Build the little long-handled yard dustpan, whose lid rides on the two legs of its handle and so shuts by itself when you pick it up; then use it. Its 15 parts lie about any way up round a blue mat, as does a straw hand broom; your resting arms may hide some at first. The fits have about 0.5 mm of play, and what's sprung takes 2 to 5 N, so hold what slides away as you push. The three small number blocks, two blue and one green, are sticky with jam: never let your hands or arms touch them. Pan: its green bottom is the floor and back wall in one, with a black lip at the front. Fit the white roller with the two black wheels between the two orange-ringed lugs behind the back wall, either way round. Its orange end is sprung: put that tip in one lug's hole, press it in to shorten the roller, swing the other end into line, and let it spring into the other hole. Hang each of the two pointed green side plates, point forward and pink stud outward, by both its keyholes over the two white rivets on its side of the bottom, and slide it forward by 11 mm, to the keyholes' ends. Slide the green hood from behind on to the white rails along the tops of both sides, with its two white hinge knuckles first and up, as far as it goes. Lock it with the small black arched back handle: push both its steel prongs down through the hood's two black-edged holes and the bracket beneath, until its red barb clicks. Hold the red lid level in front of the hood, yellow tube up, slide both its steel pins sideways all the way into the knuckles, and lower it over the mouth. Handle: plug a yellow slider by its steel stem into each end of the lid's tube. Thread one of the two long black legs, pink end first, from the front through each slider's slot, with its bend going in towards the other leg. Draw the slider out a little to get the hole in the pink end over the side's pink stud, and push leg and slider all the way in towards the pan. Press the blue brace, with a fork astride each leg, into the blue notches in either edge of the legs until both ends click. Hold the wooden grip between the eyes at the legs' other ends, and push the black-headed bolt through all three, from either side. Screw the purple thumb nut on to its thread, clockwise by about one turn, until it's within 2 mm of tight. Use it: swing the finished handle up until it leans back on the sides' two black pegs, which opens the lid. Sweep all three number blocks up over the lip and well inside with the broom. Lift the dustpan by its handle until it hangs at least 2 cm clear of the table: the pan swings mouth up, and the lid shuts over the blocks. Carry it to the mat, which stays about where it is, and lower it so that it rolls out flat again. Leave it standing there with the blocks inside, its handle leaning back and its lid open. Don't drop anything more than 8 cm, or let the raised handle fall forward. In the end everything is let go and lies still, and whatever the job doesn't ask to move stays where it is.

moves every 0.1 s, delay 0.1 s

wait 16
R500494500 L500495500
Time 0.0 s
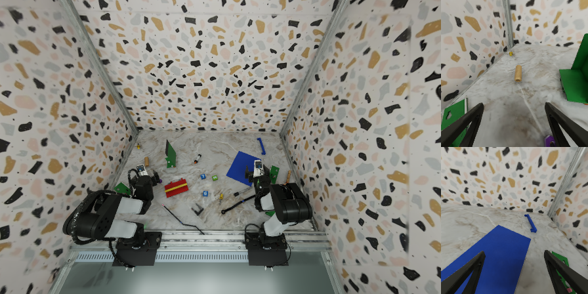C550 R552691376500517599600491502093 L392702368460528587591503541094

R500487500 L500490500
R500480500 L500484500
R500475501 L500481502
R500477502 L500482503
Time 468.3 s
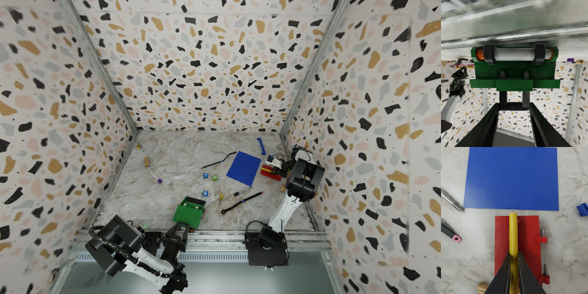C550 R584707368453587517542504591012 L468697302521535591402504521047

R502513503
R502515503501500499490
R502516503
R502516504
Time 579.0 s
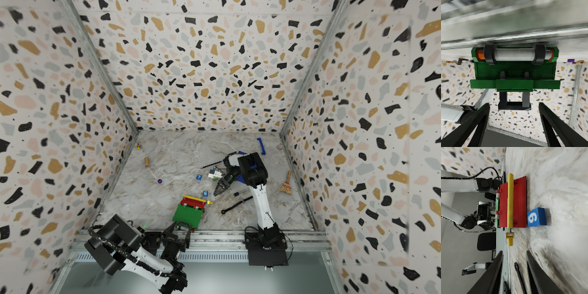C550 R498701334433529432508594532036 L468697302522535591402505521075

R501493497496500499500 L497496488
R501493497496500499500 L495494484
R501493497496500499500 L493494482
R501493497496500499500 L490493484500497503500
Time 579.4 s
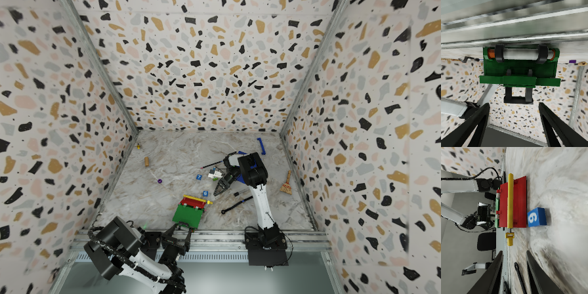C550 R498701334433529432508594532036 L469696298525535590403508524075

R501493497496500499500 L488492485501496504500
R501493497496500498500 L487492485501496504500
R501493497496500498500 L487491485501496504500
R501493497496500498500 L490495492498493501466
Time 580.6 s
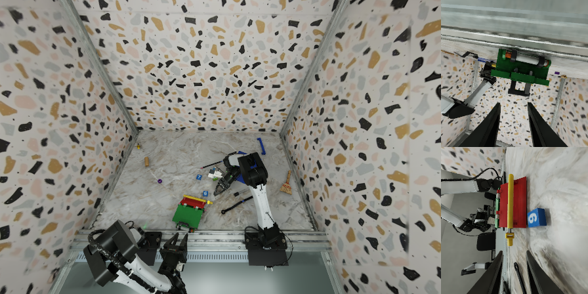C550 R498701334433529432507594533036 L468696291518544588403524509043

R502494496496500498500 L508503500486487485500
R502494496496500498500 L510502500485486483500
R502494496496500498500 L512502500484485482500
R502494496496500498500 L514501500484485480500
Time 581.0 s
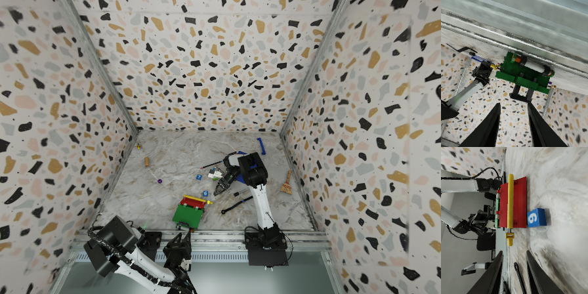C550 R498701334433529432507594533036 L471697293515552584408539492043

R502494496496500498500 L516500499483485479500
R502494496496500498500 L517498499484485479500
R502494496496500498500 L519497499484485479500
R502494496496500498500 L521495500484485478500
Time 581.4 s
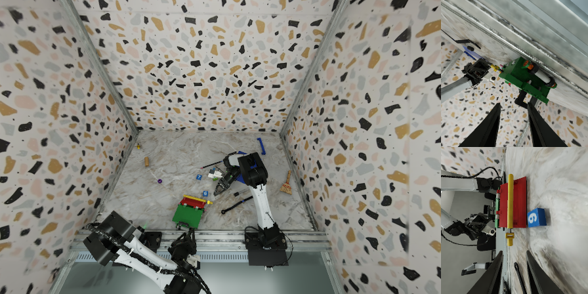C550 R498701334433529432508594533036 L475697294514561578419553474043

R501494496496500499500 L521494501484486478500
R501494496496500499500 L522492502484486477500
R501495496496500499500 L524490502484486476500
R502495496496500499500 L527488502484486475500
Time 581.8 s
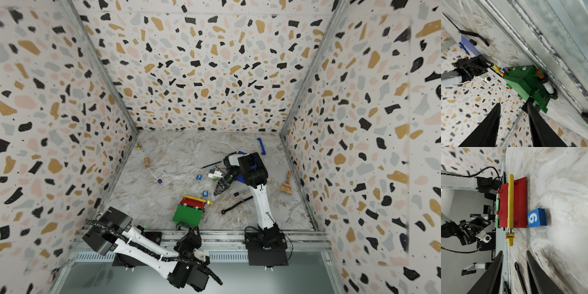C550 R498701334433529432508594533036 L479696297516567573435562457043

R502495496496500499500 L529487502485487474500
R501495496496500499500 L529484503485487473500
R501495496496500499500 L529482504485487473500
R502495496496500499500 L530478506485487472500
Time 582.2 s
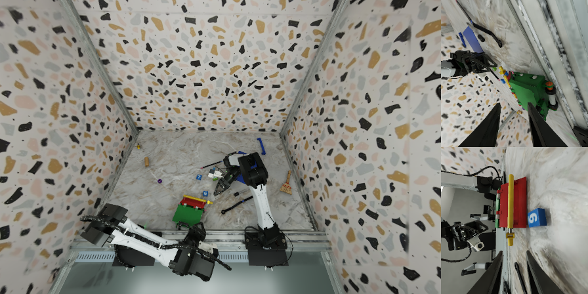C550 R498701334433529432508594533036 L485693299520571567455568442043

R501495496496500499500 L531476507486487472500
R501495496496500499500 L531474509487487472500
R502495496496500499500 L531472511487488471500
R501495496496500499500 L531470514487488471500
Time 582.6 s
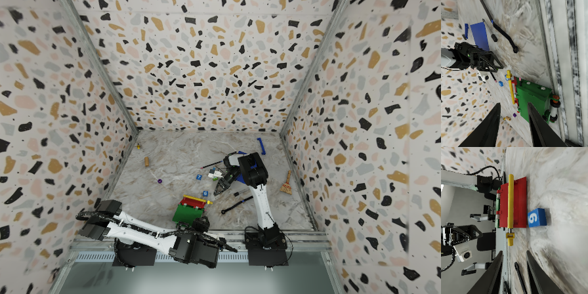C550 R498701334433529432508594533036 L490688304526572564478569431043

R501495496496500499500 L531467515488488470500
R501495496496500499500 L531463516488488469500
R501495496496500499500 L531461517489489468500
R501495496496500499500 L529458520490488468500
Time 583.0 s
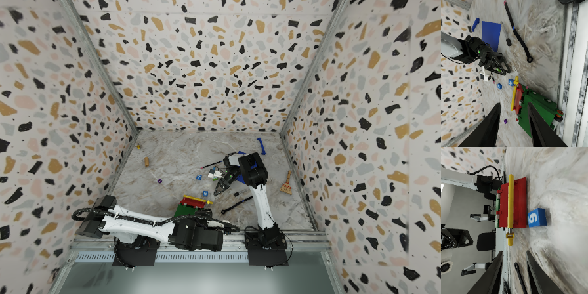C550 R498701334433529432508594533036 L495683310533571562503565424043

R502495496496500499500 L529456523490488467500
R501495496496500499500 L528454527491488467500
R501495496496500499500 L526453530492488466500
R501495496496500499500 L524450532493489466500
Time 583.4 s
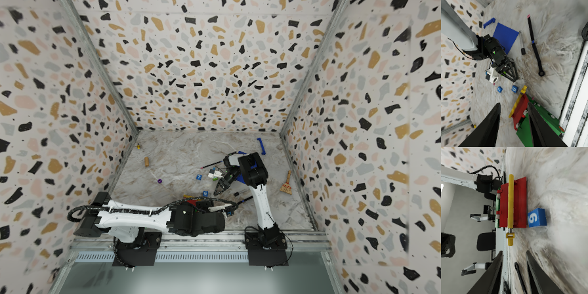C550 R498701334433529432508594533036 L499675319539568562528556422043

R502495496496500499500 L523447533495489465500
R501495496496500499500 L520451528496491469500
R501495496496500498500 L518456522498494473500
R501495496495500498500 L517462515498497477500
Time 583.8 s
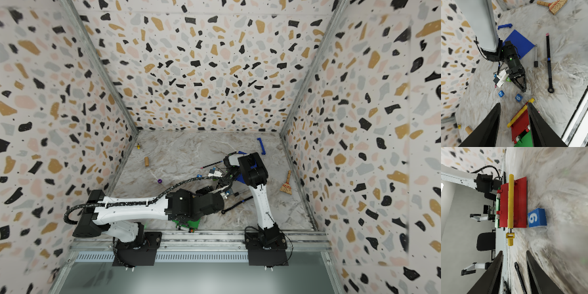C550 R498701334433529432507594533036 L501668330543562566549545425043

R501495496496500498500 L515466512499498480500
R502495496496500498500 L515466510499499481500
R502495496496500498500 L514466509500499482500
R501495496495500498500 L514466509500499482500
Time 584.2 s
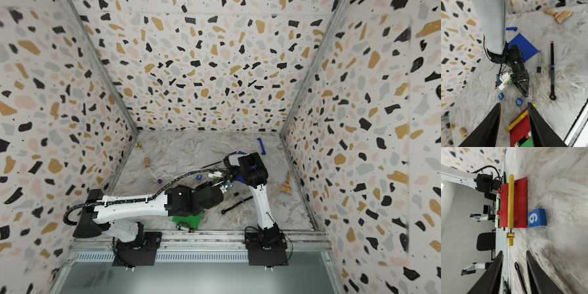C550 R498701334433529432507594533036 L501666334544560567555541427043

R501496496495500498500 L514466509501499482500
R501496496495500498500 L513466509501499482500
R501496496495500498500 L513467507501500483500
R501496496495500498500 L513468505501501484500
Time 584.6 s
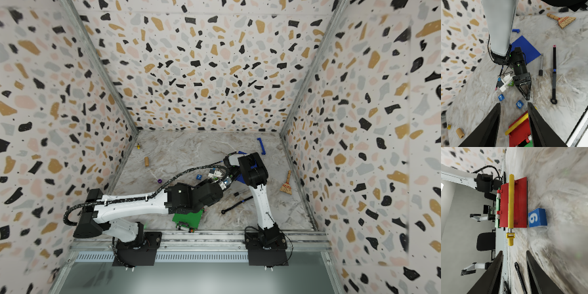C550 R498701334433529432507594533036 L502665336545559568558538428043

R501496496495500498500 L513469502501502485500
R501495496495500498500 L513469501501502486500
R501495496495500498500 L513469501501502486500
R502495496495500498500 L512470502501502486500
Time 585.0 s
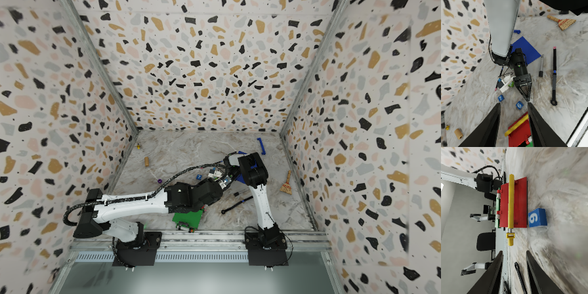C550 R498701334433529432507594533036 L502664336545558568559537428043

R501495496495500498500 L512471502501502487500
R501495496495500498500 L512471502501501487500
R502495496495500498500 L512471501502501487500
R501495496495500498500 L511471501502501487500
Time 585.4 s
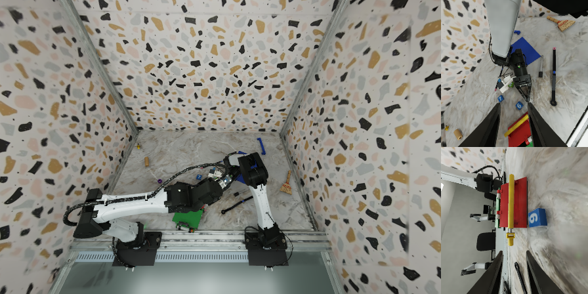C550 R498701334433529432507594533036 L502664336546558567559537428043

R501495496495500498500 L511473501501502487500
R502495496495500498500 L511473501501501487500
R502495496495500498500 L511473501502501487500
R501495496495500498500 L511473501502502487500
R501495496495500498500 L511473501502502488500
R501496496495500498500 L511473501502502488500
R501495496495500498500 L511473501502502488500
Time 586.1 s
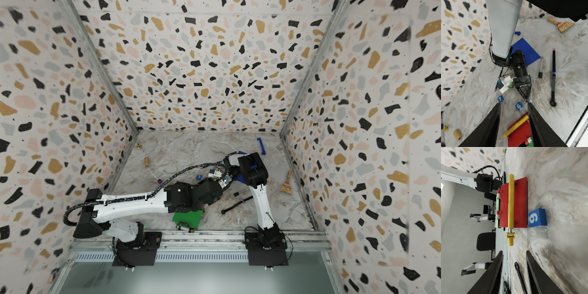C550 R498701334433529432507594533036 L502664336546558567560536428043

R501495496495500498500 L511473501502502488500
R501495496495500498500 L511473501502502488500
R501495496495500498500 L511473501501502488500
R502495496495500498500 L500500500500500500500
R502495496495500498500 L500500500
R501495496495500498500
R501495496495500498500 L502498501
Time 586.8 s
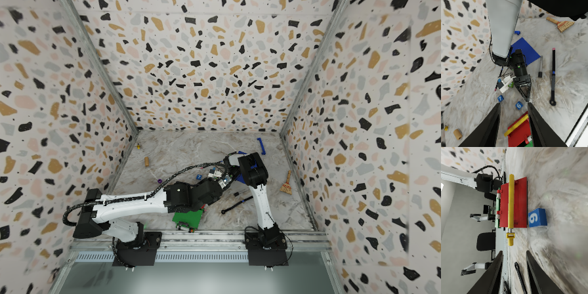C550 R498701334433529432507594533036 L502664336546559567559536428043

R502495496495500498500 L504497501
R502495496495500498500 L504496501501500497500
R501495496495500498500 L503497501
R501495496495500498500 L502498500500500499500
R502495496495500498500 L501499500
R502495496495500498500
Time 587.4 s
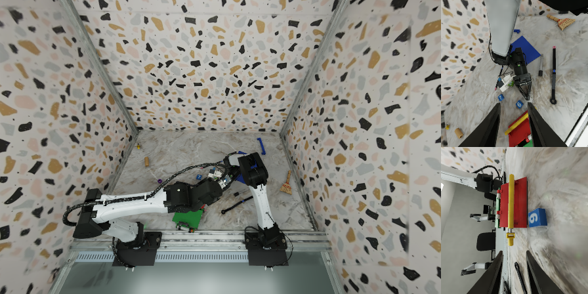C550 R498701334433529432507594533036 L501664336545559567559537428043

R501495496495500498500 L502498500
R501495496495500498500 L502498500
R502495496495500498500 L502498501
R502495496495500498500 L502498501
R502495496495500498500 L502498500
R501495496495500498500 L502498501
R502495496495500498500 L502498501
R502495496495500498500 L502498501
R501495496495500498500 L502498500
R501495496495500498500 L502498501
R501495496495500498500 L502498501
R502496496495500498500 L502498500
R502495496495500498500 L502498500
R501495496495500498500 L509484502502501492500
R501496496495500498500 L516470503503501485500
R502495496495500498500 L513463516503498481500
R502495496495501498500 L508459529502494478500
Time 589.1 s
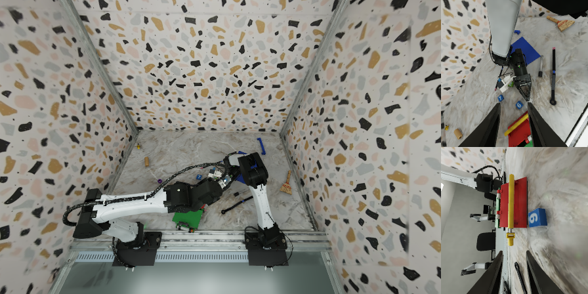C550 R498701334433529432507594533036 L502664336546559567559536428043

R502495496496500498500 L504458535502492478500
R501496496496500498500 L501460537502492478500
R502496496495500498500 L500462536502493478500
R502496496495500498500 L498464537502493479500
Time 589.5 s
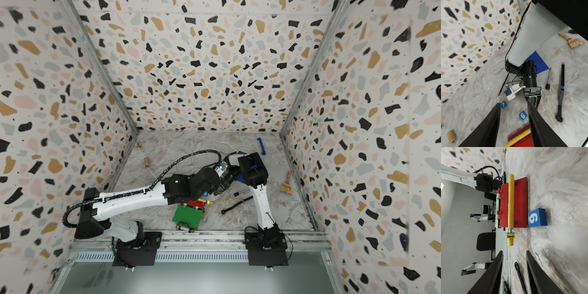C550 R498701334433529432507594533036 L500657348546551573571528436043

R501495496495500498500 L496465539503492480500
R501495496495500498500 L496466539503492480500
R501495496495500498500 L495469540503493481500
R502495496495501498500 L493474540503493483500
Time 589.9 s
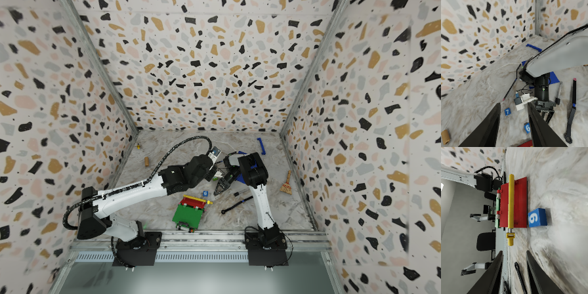C550 R498701334433529432507594533036 L495652361542545578582518445043

R502495496495501498500 L493479541504493485500
R502496496496500498500 L493483540504494487500
R501495496495500498500 L491485540504494488500
R501495496495500498500 L489486540504494488500
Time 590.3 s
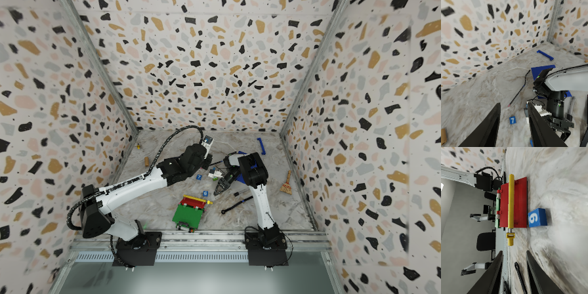C550 R498701334433529432507594533036 L488651374536542583589512455043

R501495496496500498500 L488485540504494488500
R502495496495501498500 L486487539504494489500
R502496496496501498500 L485488539505495490500
R502495496496500498500 L484489538505495491500
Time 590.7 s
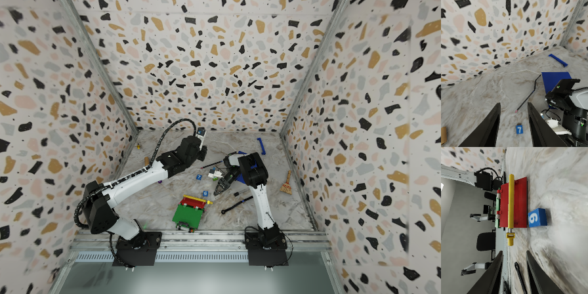C550 R498701334433529432507594533036 L480652386529541587594507465042

R501495496496500498500 L483493536504495492500
R501495497496500498500 L483496535504495493500
R501495497496500498500 L483498535504496493500
R501495497496501498500 L481499534504496493500
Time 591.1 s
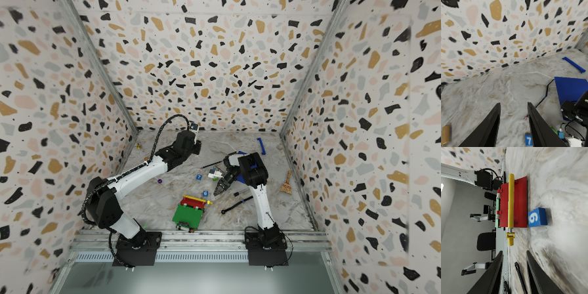C550 R498701334433529432508594533036 L470656396521541589597505475042

R501495497496501499500 L479499533504496494500
R501495497496500499500 L478500532504495494500
R501495497496500498500 L477503531503496495500
R501495497496500498500 L477505530503496495500
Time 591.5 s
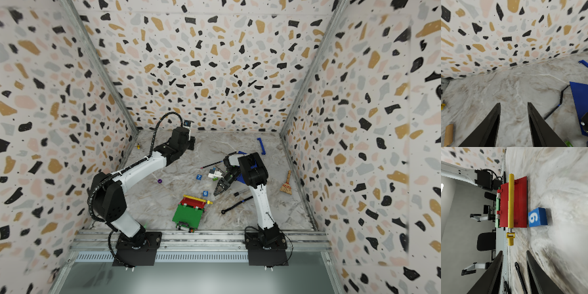C550 R498701334433529432508594533036 L459661405514542590599504483042

R501495497496500498500 L476505529503496495500
R501495497496500499500 L475506528503496496500
R501495497496500499500 L474507527503496496500
R501495497496500498500 L473509526503496496500
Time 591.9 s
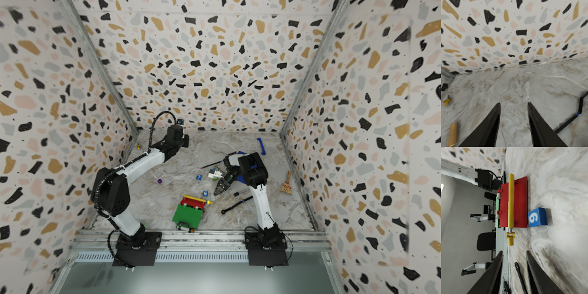C550 R498701334433529432508594533036 L448667412506545589600503492042

R501495497496500498500 L485502519504499496500
R501495497496500498500 L485503518503499497500
R501495497496501499500 L482506518503498497500
R501495497496501499500 L474512521502497497500
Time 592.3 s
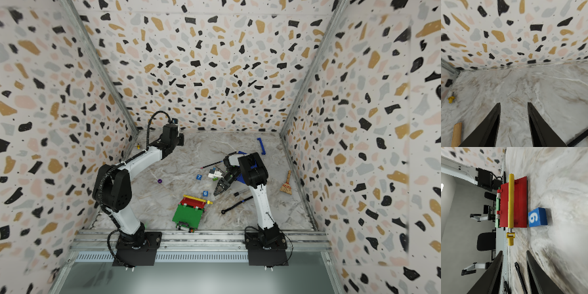C550 R498701334433529432508594533036 L440670416502546589600502497042

R501495497496500498500 L480508518503498497500
R501495497496500498500 L480508516503498497500
R501495497496500499500 L479508515503498497500
R501495497496501499500 L473513517502497498500
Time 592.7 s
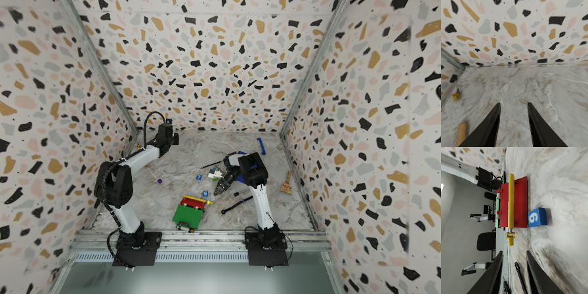C550 R498701334433529432508594533036 L430676420496548587600502504042

R501495497496501498500 L479512514502498498500
R501495497496500498500 L478513512501498498500
R501495497496500499500 L477512512502499498500
R501495497496500499500 L471516513502498498500
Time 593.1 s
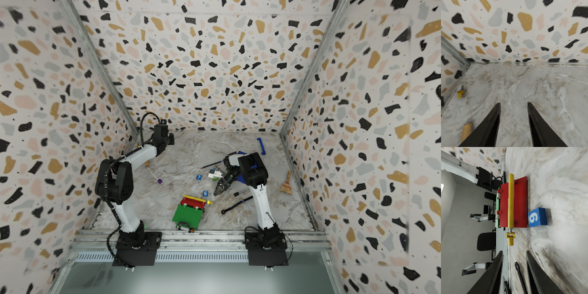C550 R498701334433529432508594533036 L420680423491550586599501510042

R501495497496500499500 L477513511
R501495497496500499500 L477516509501498498500
R501495497496500499500 L477515508501499498500
R501495497496500499500 L471518509501498498500
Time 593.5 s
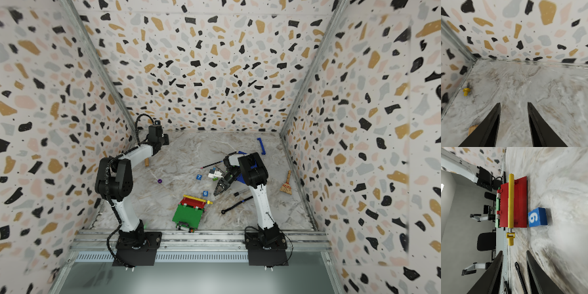C550 R498701334433529432508594533036 L409686425486552584599500516042

R501495497496500499500 L477515508
R501495497496501498500 L476516506501498499500
R501495497496501498500 L476516506501499499500
R501495497496501498500 L470519506501498498500
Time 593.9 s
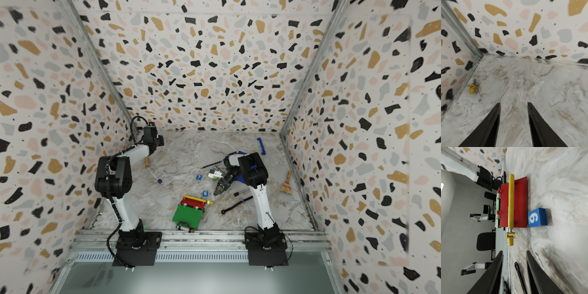C550 R498701334433529432507594533036 L399691425481554582597499522042

R501495497495501498500 L476515505
R501495497495501498500 L475516503501498499500
R501495497496500498500 L475516503501499499500
R501495497495501498500 L470520503501498499500
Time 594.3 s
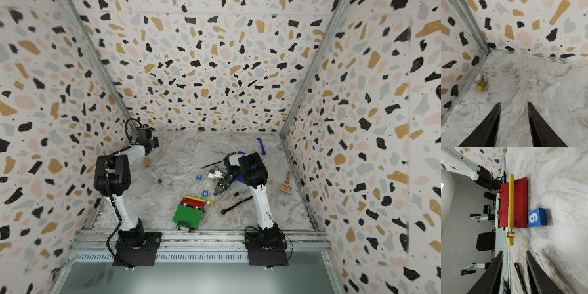C550 R498701334433529432507594533036 L390696424477556580596499528042

R501495497496501498500 L477516503
R501495497495501498500 L475517500501499499500
R501495497496500498500 L475516500502499499500
R501495496495500498500 L471519499501498499500
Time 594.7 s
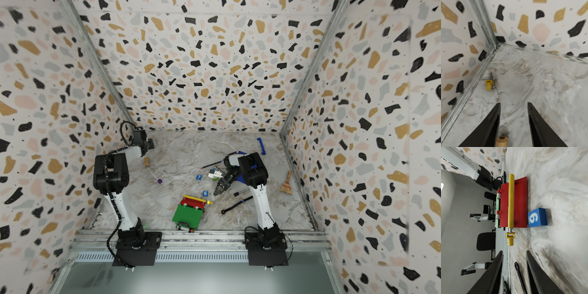C550 R498701334433529432507594533036 L379701423474558577594498534042

R501495497495501498500 L476517500
R501495497495501498500 L480515499501500499500
R501495497495501498500 L485512501502501499500
R501495497495501498500 L486511501502501499500
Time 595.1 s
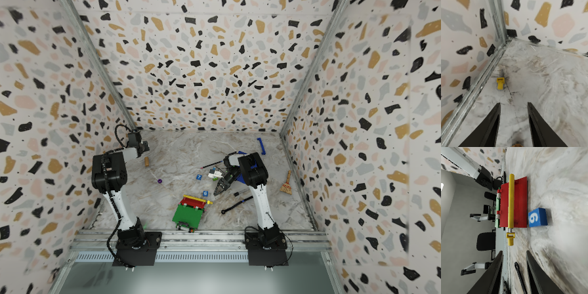C550 R498701334433529432507594533036 L370707421470560574592497539042

R501495497495501498500 L486512501
R501495496495500498500 L490510501
R501495496496500498500 L493508502502502500500
R501495497496501498500 L495507502502502500500
